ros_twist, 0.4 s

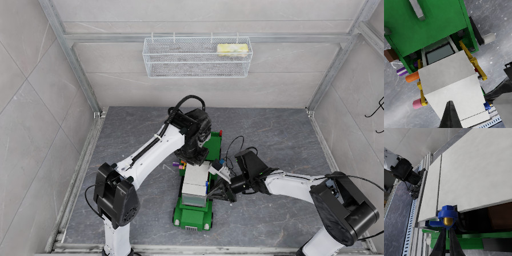R 214 2 112, -18 89 -42, 80 -12 -59, 6. L 307 56 188, 9 -15 -98, -52 -85 9, 0. Camera -111 65 899, 63 0 -78, 0 -100 0

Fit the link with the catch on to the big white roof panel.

right_twist: {linear: {x: 0.011, y: -0.002, z: -0.006}, angular: {x: -0.04, y: -0.27, z: 0.00}}
right_gripper: {position: 0.000}
left_twist: {linear: {x: 0.001, y: -0.002, z: -0.024}, angular: {x: 0.00, y: 0.00, z: 0.00}}
left_gripper: {position: 0.000}
